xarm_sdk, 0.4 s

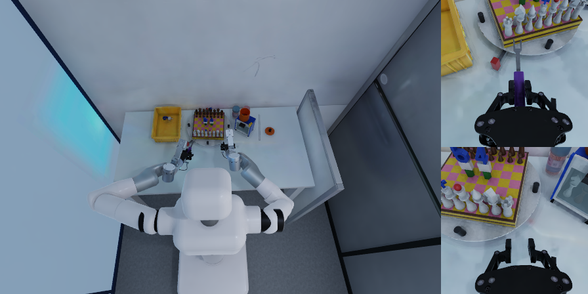R 528 -81 82, 79 13 -60, 17 -99 0, 26. L 461 148 103, 78 -28 -56, -33 -94 0, 16. Camera -175 -29 1339, 47 -1 -88, 0 -100 1
right.set_servo_cartesian([527.9, -81.4, 82.4, 179.8, -52.9, 10.0])
right.set_gripper_position(314)
left.set_servo_cartesian([461.3, 147.8, 103.2, 179.8, -55.9, -19.2])
left.set_gripper_position(190)

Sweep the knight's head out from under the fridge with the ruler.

right.set_servo_cartesian([532.7, -132.3, 81.1, 179.8, -53.4, 7.3])
right.set_gripper_position(318)
left.set_servo_cartesian([469.2, 100.6, 104.0, 179.2, -55.2, -11.4])
left.set_gripper_position(5)
